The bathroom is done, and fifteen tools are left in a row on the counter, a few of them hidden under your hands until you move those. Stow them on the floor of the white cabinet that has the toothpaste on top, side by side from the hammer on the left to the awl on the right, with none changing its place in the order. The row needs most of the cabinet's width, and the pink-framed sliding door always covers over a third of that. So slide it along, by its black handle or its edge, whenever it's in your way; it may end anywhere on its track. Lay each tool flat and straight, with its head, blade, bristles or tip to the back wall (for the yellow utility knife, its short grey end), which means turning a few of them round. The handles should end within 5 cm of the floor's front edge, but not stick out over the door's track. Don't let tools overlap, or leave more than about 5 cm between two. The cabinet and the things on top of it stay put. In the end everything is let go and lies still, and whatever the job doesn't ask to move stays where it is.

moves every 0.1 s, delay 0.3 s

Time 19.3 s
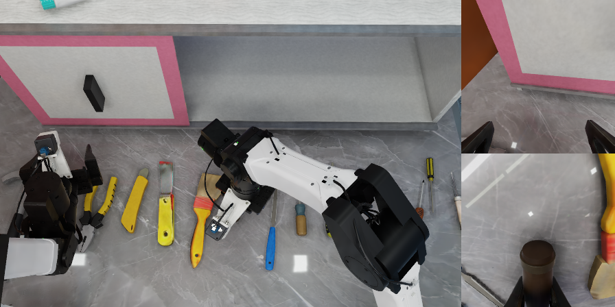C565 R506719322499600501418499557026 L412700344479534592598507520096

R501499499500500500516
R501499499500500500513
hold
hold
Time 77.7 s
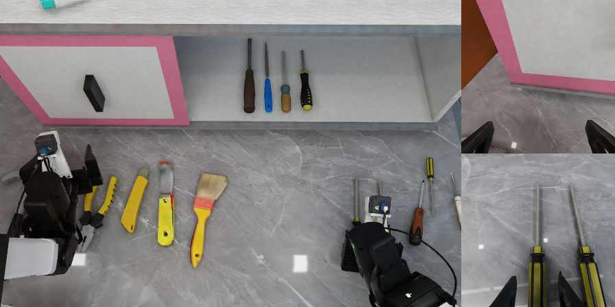C565 R563714303507576565599501488044 L412701344479534592598507520096

R500505502503501500500
R500501503503501501500
R500498503503501501500
R500497503503501500500
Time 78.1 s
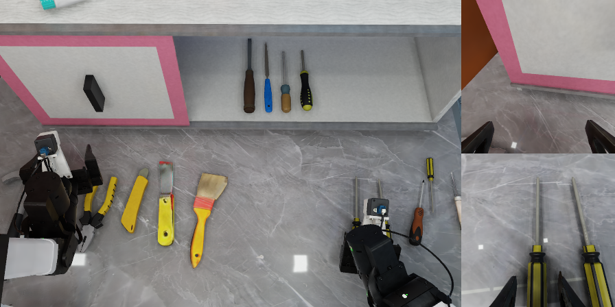C565 R563718303507576565599501488044 L412701344479534592598507520096

R500498501
R500498501
R501498501
hold
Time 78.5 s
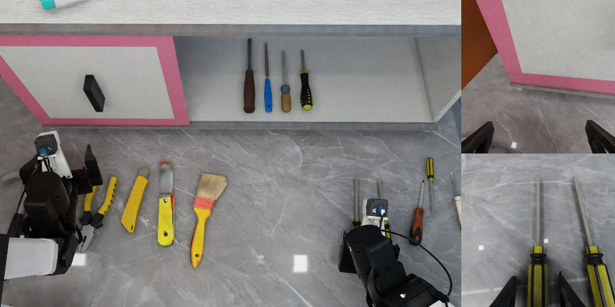C565 R563718304507575565599501488044 L412701344479534592598507520096

hold
hold
hold
hold
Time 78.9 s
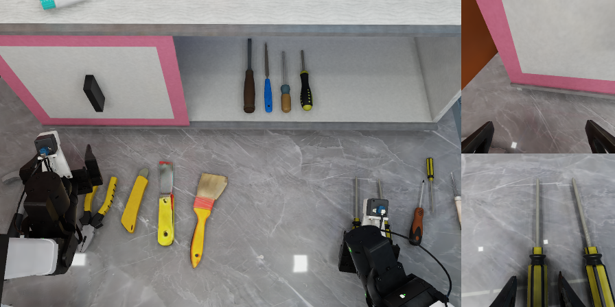C565 R563718304508575566599501487044 L412701344479534592598507520096

R500500500500500501462
R499500499500500500462
R499500499500500500481
R500500500500500500486
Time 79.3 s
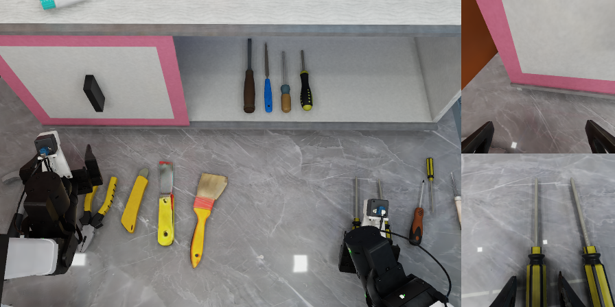C565 R564718304508575566599501487035 L412701344479534592598507520096

R501500500500500500486
R501500500500500500486
R500492500
R500484500
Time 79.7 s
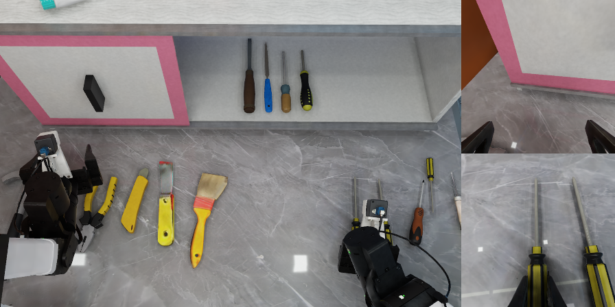C565 R563718304508575566599501487020 L412701344479534592598507520096

R500473501
R499464504498499500490
R498461508
R499464508497499499490
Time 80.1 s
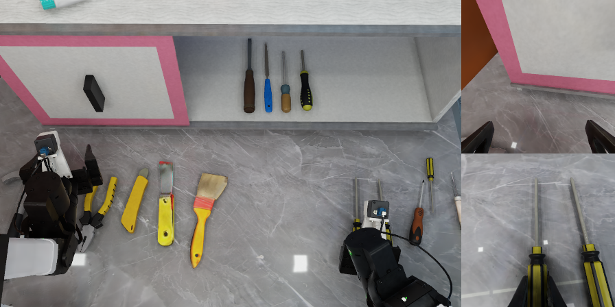C565 R563715303507574567599501487020 L412701344479534592598507520096

R498469510496498499490
R498472513496498499490
R497480510497498500490
R496487506498497500490
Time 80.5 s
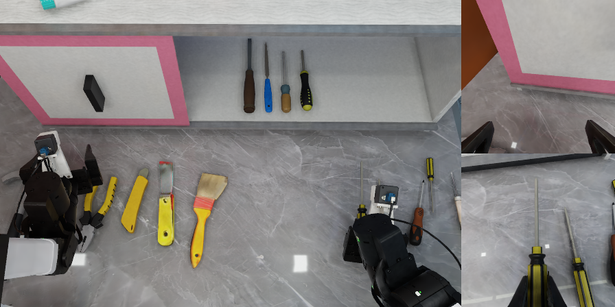C565 R563703307508572569599503486020 L412701344479534592598507520096

R496494501498497500490
R497494500499497501490
R496493502
R496493502
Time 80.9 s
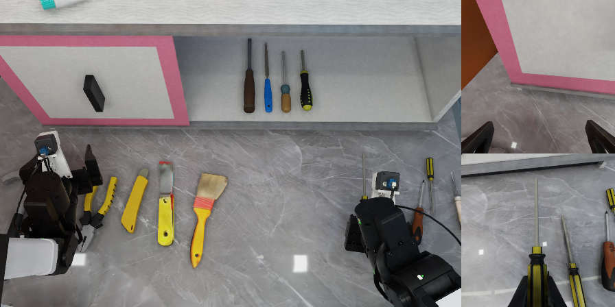C565 R563700309509575565599500486020 L412701344479534592598507520096

R497492503
R498495502
R499497501
hold
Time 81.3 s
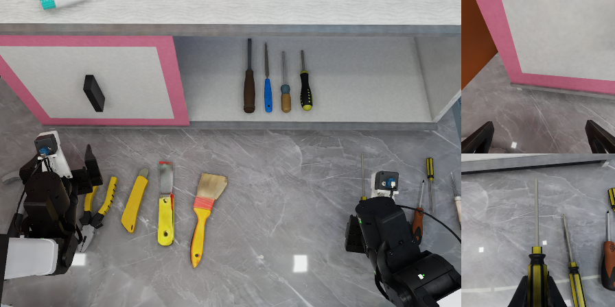C565 R563699309508575565599500488020 L412701344479534592598507520096

hold
hold
hold
R499499511
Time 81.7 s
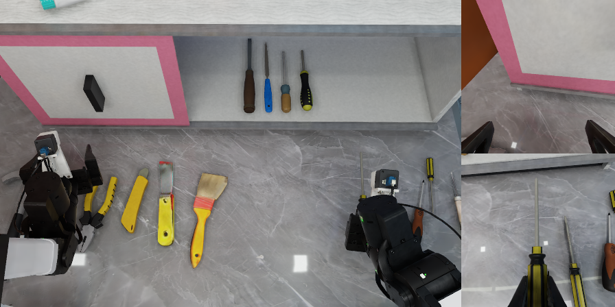C565 R562698310507575565599501488020 L412701344479534592598507520096

R497499522
R495498536
R492498544502498501490
R490496549504497501490
R489492551506496502490
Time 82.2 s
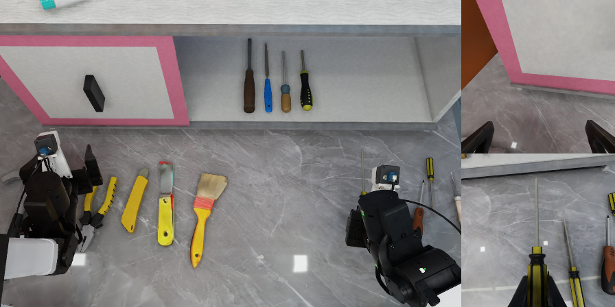C565 R563698312508576564599500487020 L412701344479534592598507520096

R488491552506496502490
R489493551506496502490
R490494550505497502490
R491496549504497501490
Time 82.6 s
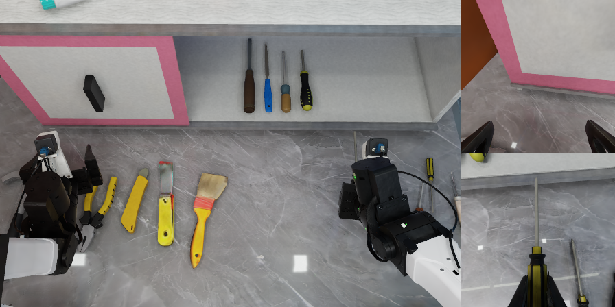C565 R561699325508578562599499488020 L412701344479534592598507520096

R491496548504497501490
R491497547504497501490
R492499546503497501490
R492500546502497501490
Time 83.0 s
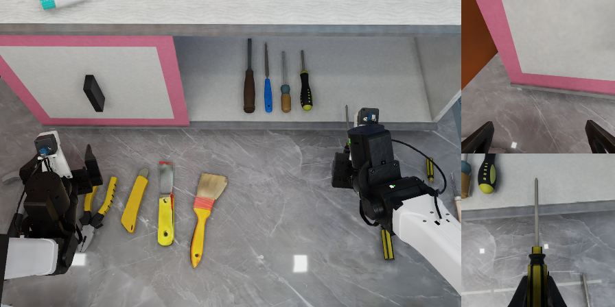C565 R559698340506577564600500491020 L412701344479534592598507520096

R493501546502497501490
R492501545502497500490
R493503544
R493504542
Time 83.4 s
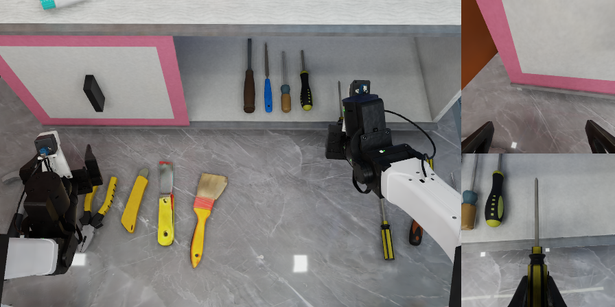C565 R557697355504576565600500493020 L412701344479534592598507520096

R494506538500498500490
R495509533499497500490
R497511519498498500490
R498517514497498500490
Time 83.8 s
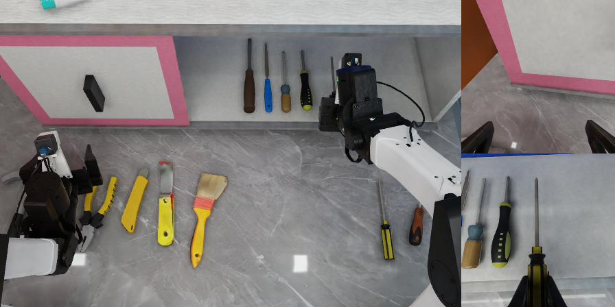C565 R554696371503574568600501495020 L412701344479534592598507520096

R498521512497499500490
R498520512
R499522509
R499519507
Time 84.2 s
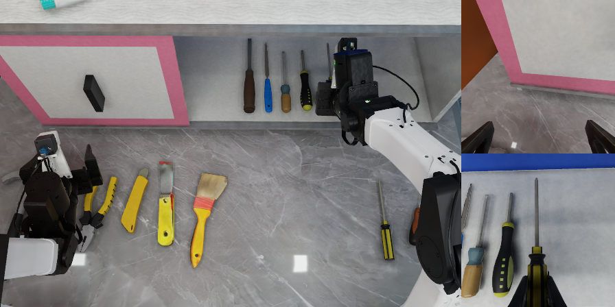C565 R553696377502573568600501496020 L412701344479534592598507520096

R499517508
R499515509
R499514508
R499514507
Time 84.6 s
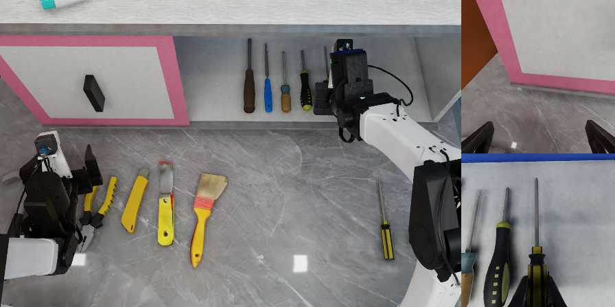C565 R553701379503575566600500496020 L412701344479534592598507520096

R499515507
R499514506
R500513504
R500511503
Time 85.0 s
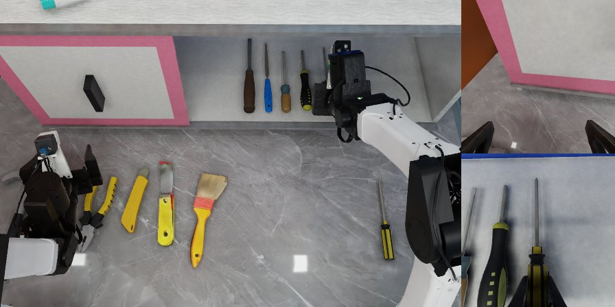C565 R553703381502575566600500496020 L412701344479534592598507520096

R500510503
R500510502
R500511502
R500510501
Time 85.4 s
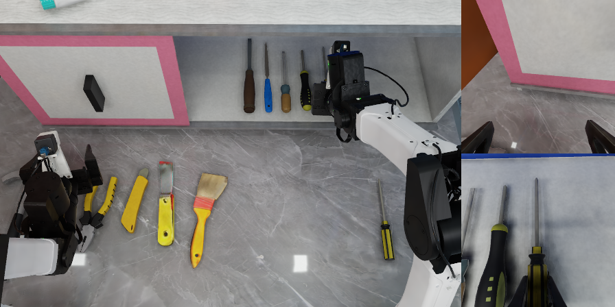C565 R553704381502575566600500496020 L412701344479534592598507520096

R500508500
R500504499
R500502498
R501503498
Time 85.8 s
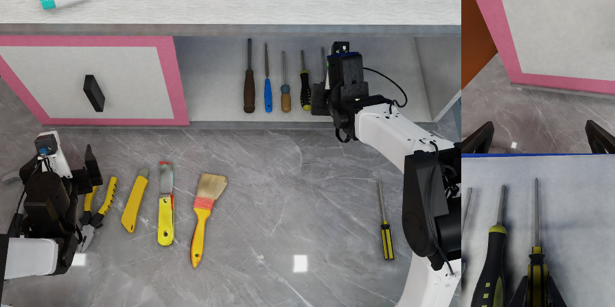C565 R553706382502574567600501496020 L412701344479534592598507520096

R501503497
R500503497
R500502498
hold
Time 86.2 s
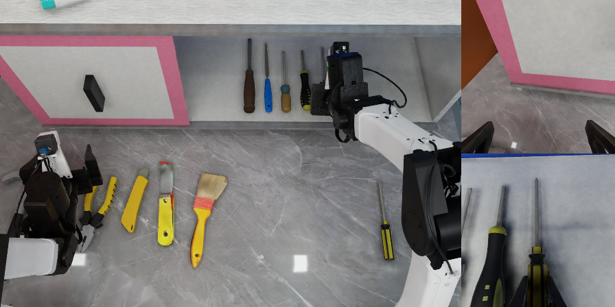C565 R553706382502574567600501496020 L412701344479534592598507520096

hold
R500501499499500500514
R500500499499500500513
R500500499499500500511
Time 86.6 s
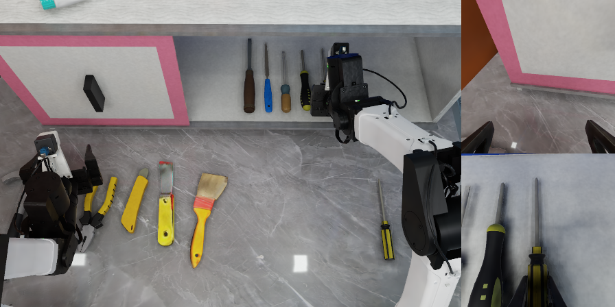C565 R553706382502574567600501496020 L412701344479534592598507520096

hold
hold
hold
R500489500502500500500
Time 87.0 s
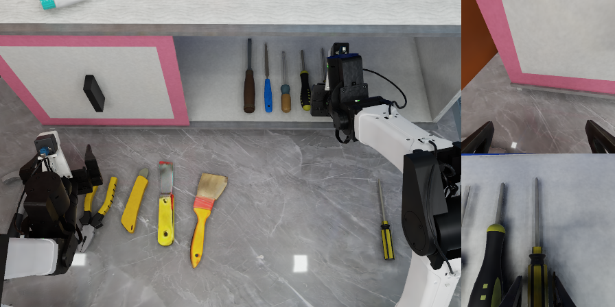C565 R553706382502574567600501496032 L412701344479534592598507520096

R500477501505500501500
R499461500509500502500
R499446499513500502500
R499445485512500502500
R498453473510500502500
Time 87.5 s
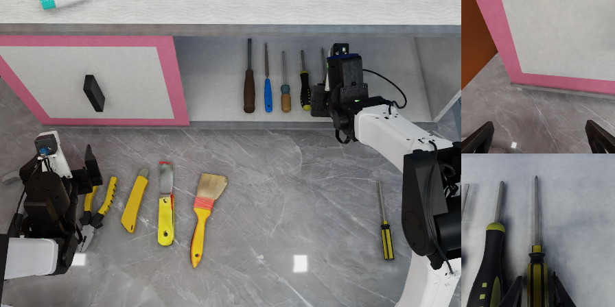C565 R553706382502574567600501496032 L412701344479534592598507520096

R497470475507500502500
R500483472505500501500
R500489468504500501500
R504492461
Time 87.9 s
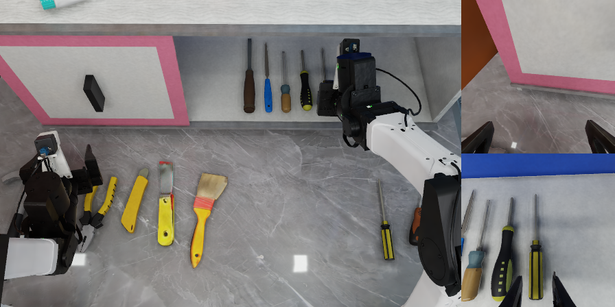C565 R554694375501570572600503496032 L412701344479534592598507520096

R506488462504500501500
R507487466504500501500
R509490467502500501500
R511495465501500501505
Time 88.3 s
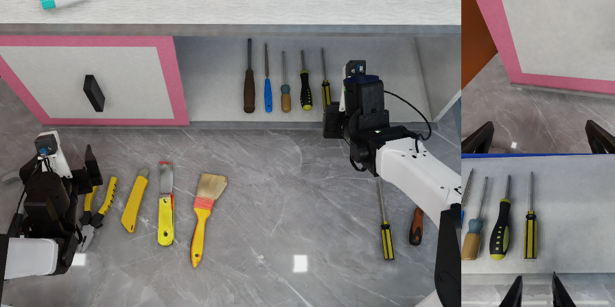C565 R556696362501572570600502497032 L412701344479534592598507520096

R513499463500500501505
R515503461499500500505
R515504461498499500500
R514504461498499500500
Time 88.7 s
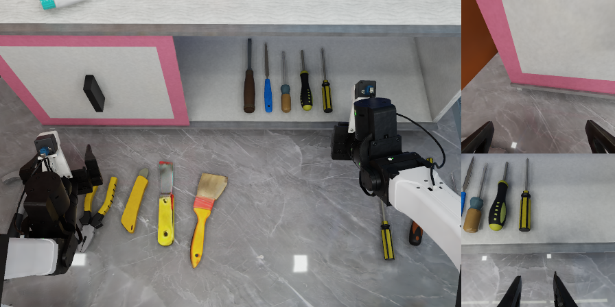C565 R559696352501572570600502497035 L412701344479534592598507520096

R514505460497499500500
R514506459497499499500
R514507459497498499500
R514509458496498499505
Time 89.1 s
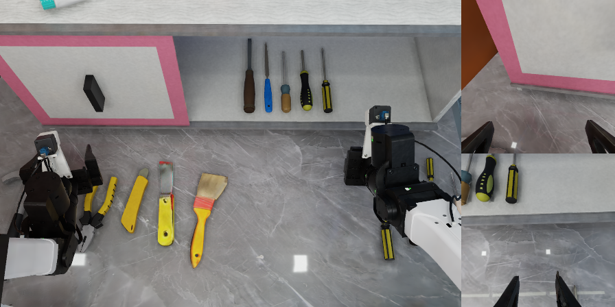C565 R565698338501574567600502496039 L412701344479534592598507520096

R514510458496498499505
R513510458496498500500
R513511457495498500500
R512512458494497500500
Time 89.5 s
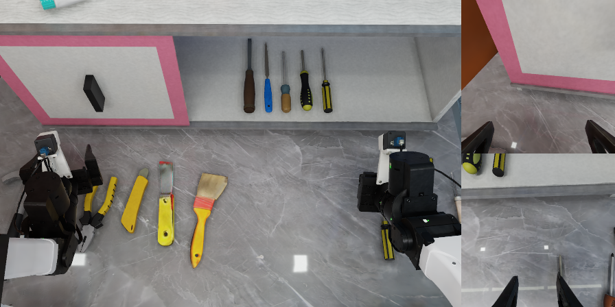C565 R570700325502576565600501495043 L412701344479534592598507520096

R511514458494497499500
R508519461493496499505
R506522464493496500505
R502518475494496500500
